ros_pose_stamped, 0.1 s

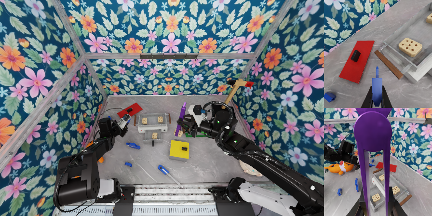R 273 -28 330, 49 86 -16, 87 -49 1, 33. L 384 299 119, 80 -33 -50, -53 -78 -33, 12. Camera -44 63 804, 63 0 -77, 0 -100 0
right_pose: {position: {x: 0.2727, y: -0.0285, z: 0.3297}, orientation: {x: -0.657, y: -0.385, z: -0.561, w: 0.323}}
right_gripper: {position: 0.0329}
left_pose: {position: {x: 0.3839, y: 0.2992, z: 0.1191}, orientation: {x: 0.799, y: -0.330, z: 0.502, w: 0.001}}
left_gripper: {position: 0.0120}

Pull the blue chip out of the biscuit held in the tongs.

right_gripper: {position: 0.0271}
left_pose: {position: {x: 0.3925, y: 0.3150, z: 0.0935}, orientation: {x: 0.864, y: -0.239, z: 0.443, w: 0.022}}
left_gripper: {position: 0.0000}
